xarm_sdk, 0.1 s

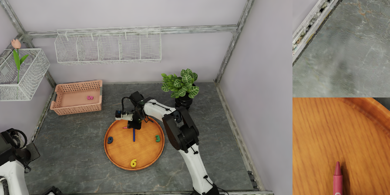R 383 32 25, -2 51 -86, 100 -6 -6, 7. L 187 447 151, 46 31 -83, 56 -83 0, 44. Camera -121 -68 876, 64 0 -76, -2 -100 -2
right.set_servo_cartesian([383.3, 31.9, 24.8, -176.2, -30.6, 84.7])
right.set_gripper_position(61)
left.set_servo_cartesian([186.8, 446.5, 151.0, 179.9, -33.6, 34.1])
left.set_gripper_position(395)

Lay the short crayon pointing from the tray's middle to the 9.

right.set_servo_cartesian([386.5, 46.2, 24.1, -178.9, -36.2, 88.9])
right.set_gripper_position(29)
left.set_servo_cartesian([186.8, 446.5, 150.9, 179.9, -33.5, 34.1])
left.set_gripper_position(386)
